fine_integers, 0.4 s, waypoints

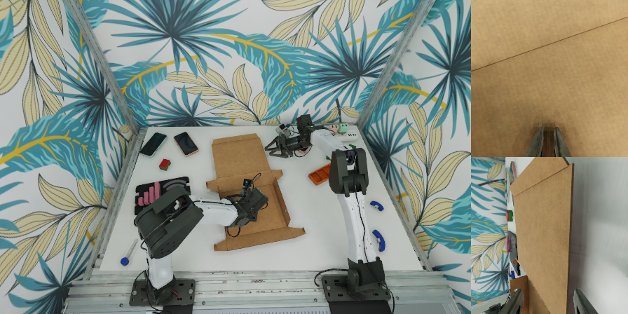R 535 -89 66, 9 87 -48, 11 -49 -87, 46. L 289 33 17, 57 -9 -81, -18 -98 -1, 10. Camera -128 65 859, 62 0 -78, -2 -100 -2
53536,-8868,6575,-20765,-597,-1579,4590,28885,3326,1651,29383,-2707,9454,1017

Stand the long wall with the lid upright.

53942,-6187,4698,-20778,-519,-1279,4600,27961,3974,-32,29808,-3090,8678,936
